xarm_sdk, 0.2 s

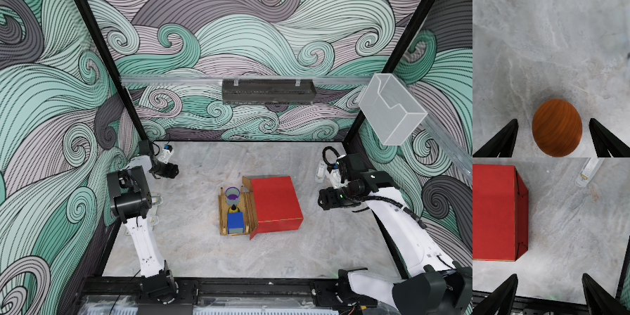R 259 -269 201, 34 5 -94, 14 -99 0, 76. L 510 407 40, 49 -13 -86, -26 -96 0, 83. Camera -122 68 884, 65 1 -76, 1 -100 0
right.set_servo_cartesian([259.3, -269.1, 201.0, -179.8, -19.9, 7.8])
right.set_gripper_position(694)
left.set_servo_cartesian([510.0, 406.8, 40.4, -179.7, -30.2, -15.4])
left.set_gripper_position(756)

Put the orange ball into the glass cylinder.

right.set_servo_cartesian([259.1, -269.0, 200.8, -179.8, -19.9, 7.7])
right.set_gripper_position(701)
left.set_servo_cartesian([508.4, 406.9, 38.9, -179.9, -29.9, -15.3])
left.set_gripper_position(758)
